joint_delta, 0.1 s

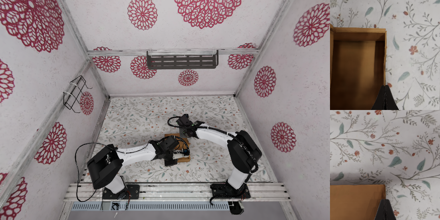R joints 40 102 68 -35 16 34, 338 -86 72, 47 0 -88, 4 -100 2, 2. L joints -56 91 51 -24 14 27, 161 -10 55, 4 -47 -88, -100 -5 -2, 2. Camera -126 41 891, 63 1 -78, -1 -100 -2

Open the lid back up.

R484529552445470487498 L500500500500500500498
